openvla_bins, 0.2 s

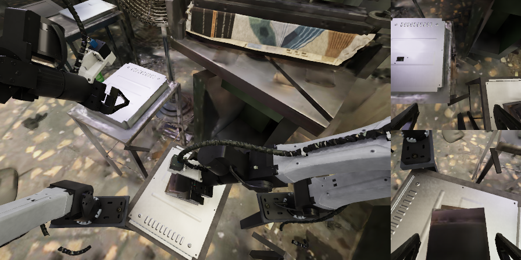R -34 149 508, -73 30 61, 13 -82 56, 92. L -226 -92 459, 30 -2 95, 88 40 -27, 92. Camera 563, 1 -56 -83

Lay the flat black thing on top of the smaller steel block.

138 118 111 127 127 129 255 128 128 128 128 128 128 254
